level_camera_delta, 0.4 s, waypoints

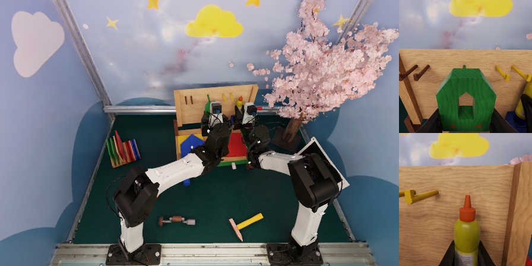R 182 600 638, -24 -25 94, 97 1 24, 26. L 55 557 559, -12 0 99, 99 -1 12, 52. Camera 897, 1 77 63, 100 -1 0

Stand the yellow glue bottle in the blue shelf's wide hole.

R499516504499500500474 L499500499499501500459
